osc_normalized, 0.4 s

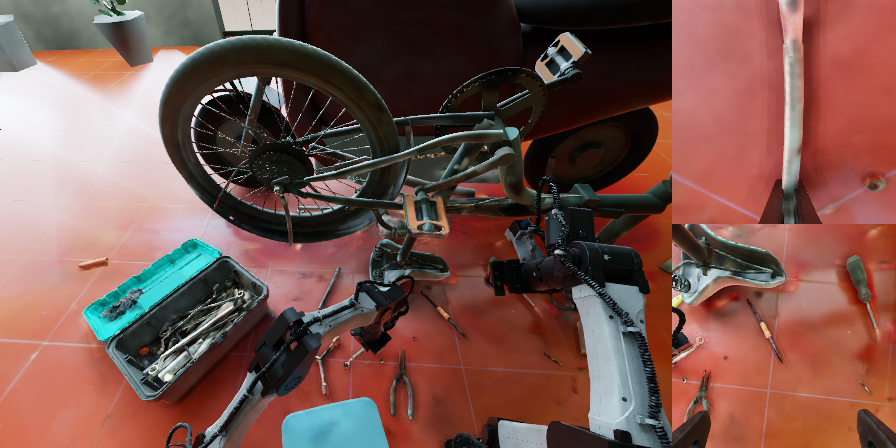R 277 -355 317, 48 0 -88, 2 -100 1, 94. L 267 -57 13, -1 1 -100, -78 -62 0, 7. Camera -79 33 887, 69 -1 -72, -4 -100 -2

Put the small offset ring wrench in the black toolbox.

[0.000, 0.000, 0.000, 0.000, 0.000, 0.000, -1.00, -0.001, 0.177, 0.192, -0.005, -0.010, 0.009, 1.00]
